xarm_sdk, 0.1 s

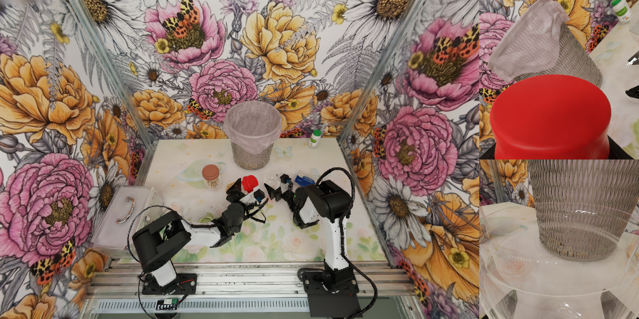R 422 -125 61, 80 59 -9, 59 -81 1, 80. L 329 15 176, 97 -24 -6, -21 -67 -71, 70. Camera -109 30 909, 62 1 -78, -1 -100 -1
right.set_servo_cartesian([422.0, -125.0, 61.3, 172.9, -84.9, 43.3])
right.set_gripper_position(716)
left.set_servo_cartesian([328.7, 14.6, 176.4, -95.1, -44.3, -100.5])
left.set_gripper_position(626)

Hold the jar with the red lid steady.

right.set_servo_cartesian([410.4, -119.2, 54.5, 184.4, -85.0, 34.9])
right.set_gripper_position(578)
left.set_servo_cartesian([334.0, 9.2, 197.6, -91.3, -44.5, -104.3])
left.set_gripper_position(498)
